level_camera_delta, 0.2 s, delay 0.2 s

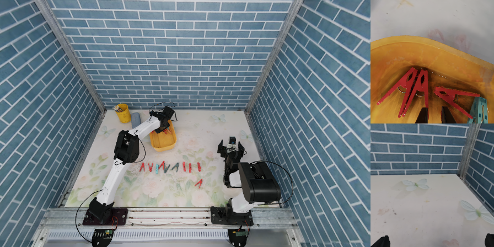R 275 751 485, 22 13 97, 97 -11 -20, 92. L -168 840 666, -25 84 48, 79 -11 61, 15. Camera 879, 1 77 64, 100 -1 0

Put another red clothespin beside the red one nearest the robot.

R500500500500500500500 L500506498498500500501
